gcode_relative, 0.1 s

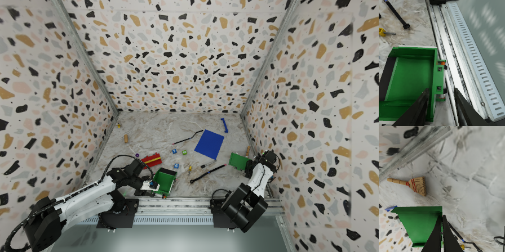R 177 -432 90, 33 -5 -94, -88 35 -33, 3. L 63 120 58, -18 -65 -74, -97 23 4, 45. Camera -133 -52 872, 64 -3 -76, 0 -100 4

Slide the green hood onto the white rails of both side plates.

T1 G91 G1 X8.3 Y2.6 Z4.6 A0.3 B-1.3 C0.6 S0.0
T2 G91 G1 X0.1 Y1.8 Z2.1 A0.0 B0.0 C0.0 S46.0
